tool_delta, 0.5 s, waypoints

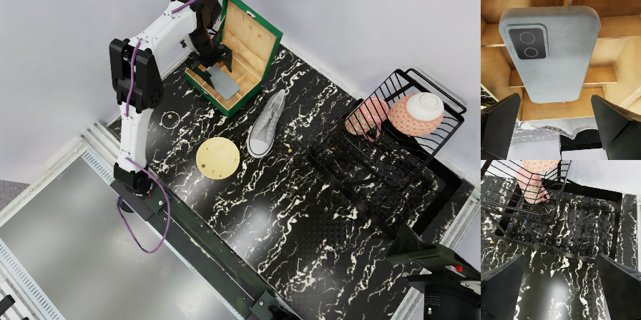R 332 417 -48, 47 34 81, 86 2 -51, 84. L -75 689 473, 14 99 -8, 71 -5 70, 83. Camera 763, 0 97 24, 100 0 0

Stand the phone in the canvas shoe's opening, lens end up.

R500500500500500500500 L506497533505500499501
